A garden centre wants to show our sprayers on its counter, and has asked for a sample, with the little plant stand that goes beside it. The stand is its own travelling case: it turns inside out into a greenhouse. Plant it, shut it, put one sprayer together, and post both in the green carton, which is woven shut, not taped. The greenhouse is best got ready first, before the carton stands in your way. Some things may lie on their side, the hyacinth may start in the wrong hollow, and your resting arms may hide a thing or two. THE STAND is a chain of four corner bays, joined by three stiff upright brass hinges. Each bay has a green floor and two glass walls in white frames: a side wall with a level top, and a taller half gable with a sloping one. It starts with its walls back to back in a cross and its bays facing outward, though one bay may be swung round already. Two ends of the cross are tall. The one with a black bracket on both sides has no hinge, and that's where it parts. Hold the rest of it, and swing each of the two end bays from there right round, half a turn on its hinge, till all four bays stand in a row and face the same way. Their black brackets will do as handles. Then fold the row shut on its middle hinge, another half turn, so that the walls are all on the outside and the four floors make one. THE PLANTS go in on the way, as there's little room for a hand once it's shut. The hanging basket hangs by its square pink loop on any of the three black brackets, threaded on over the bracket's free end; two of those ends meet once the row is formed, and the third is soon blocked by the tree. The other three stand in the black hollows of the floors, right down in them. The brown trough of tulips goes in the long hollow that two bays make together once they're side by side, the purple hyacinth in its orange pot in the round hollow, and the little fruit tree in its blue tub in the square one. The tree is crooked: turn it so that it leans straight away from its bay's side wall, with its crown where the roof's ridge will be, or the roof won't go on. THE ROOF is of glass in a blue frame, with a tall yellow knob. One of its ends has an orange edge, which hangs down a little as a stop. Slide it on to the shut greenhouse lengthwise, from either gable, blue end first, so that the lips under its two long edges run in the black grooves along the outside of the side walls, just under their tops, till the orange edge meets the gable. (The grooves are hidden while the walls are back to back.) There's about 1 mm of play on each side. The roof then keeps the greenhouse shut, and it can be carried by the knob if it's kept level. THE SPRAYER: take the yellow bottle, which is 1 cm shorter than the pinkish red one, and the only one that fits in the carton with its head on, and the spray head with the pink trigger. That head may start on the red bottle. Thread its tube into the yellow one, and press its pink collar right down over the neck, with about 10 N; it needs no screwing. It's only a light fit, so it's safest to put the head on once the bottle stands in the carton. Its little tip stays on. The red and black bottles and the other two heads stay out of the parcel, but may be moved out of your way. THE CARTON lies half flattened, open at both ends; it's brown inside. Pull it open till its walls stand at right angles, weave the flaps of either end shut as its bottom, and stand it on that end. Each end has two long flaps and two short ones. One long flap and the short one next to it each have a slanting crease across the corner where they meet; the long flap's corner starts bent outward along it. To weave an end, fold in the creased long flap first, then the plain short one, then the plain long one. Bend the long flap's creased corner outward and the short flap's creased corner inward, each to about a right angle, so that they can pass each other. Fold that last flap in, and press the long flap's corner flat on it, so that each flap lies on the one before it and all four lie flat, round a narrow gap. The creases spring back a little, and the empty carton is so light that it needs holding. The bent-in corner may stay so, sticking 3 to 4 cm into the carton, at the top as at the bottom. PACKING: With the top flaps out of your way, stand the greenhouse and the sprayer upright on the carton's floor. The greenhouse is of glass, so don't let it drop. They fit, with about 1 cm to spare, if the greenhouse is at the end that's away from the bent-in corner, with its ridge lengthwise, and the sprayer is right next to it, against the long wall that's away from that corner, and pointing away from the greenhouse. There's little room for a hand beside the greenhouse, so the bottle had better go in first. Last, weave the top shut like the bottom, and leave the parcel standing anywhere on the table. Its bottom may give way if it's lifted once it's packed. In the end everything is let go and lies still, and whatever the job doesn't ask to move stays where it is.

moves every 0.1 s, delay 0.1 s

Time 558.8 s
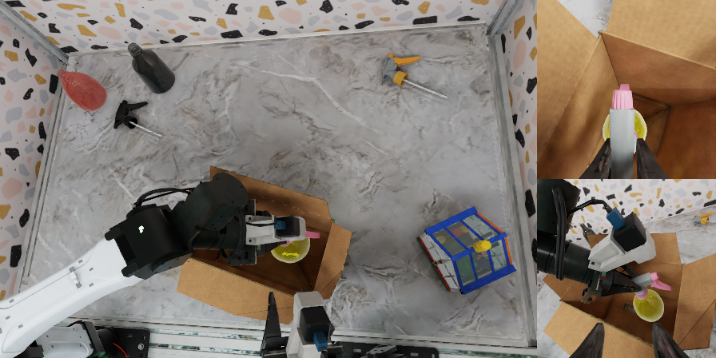C571 R484642248477540589594534509045 L480666271563577504503503400020

L500503498503500501490
L500503496505501501490
L499503495508500501490
L499500496511500500490
L501499495512500499490
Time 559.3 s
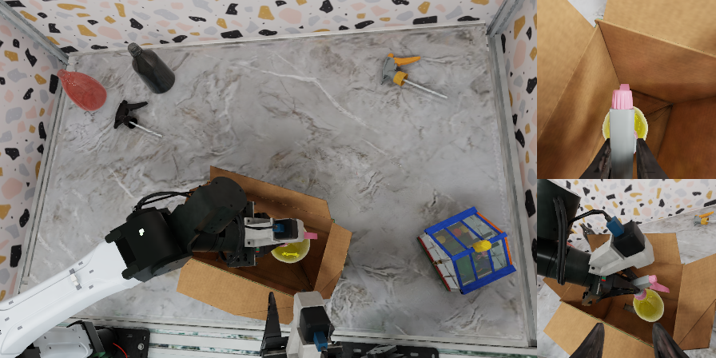C571 R484642248477540589594534509045 L479668271563578507503506400020

L502498497513500499490
L502499499513500499490
L502499499513499500490
L502500500511499500490
